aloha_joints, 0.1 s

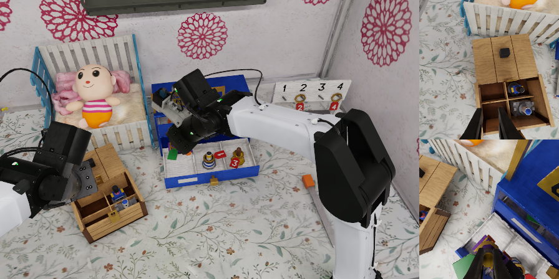R joints 34 110 88 -30 -5 -8, 416 -9 142, 47 43 -77, 68 -73 1, 12. L joints -26 76 58 -44 -22 -35, 311 220 157, 57 14 -81, 24 -97 0, 21. Camera -119 2 745, 65 -12 -76, -18 -98 0
[-0.445, 1.325, 1.006, -0.759, -0.376, -0.610, 0.23, 0.588, 1.927, 1.541, -0.517, -0.092, -0.133, 0.14]

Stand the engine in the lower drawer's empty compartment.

[-0.445, 1.325, 1.006, -0.758, -0.376, -0.610, 0.23, 0.588, 1.943, 1.530, -0.461, -0.123, -0.151, 0.00]
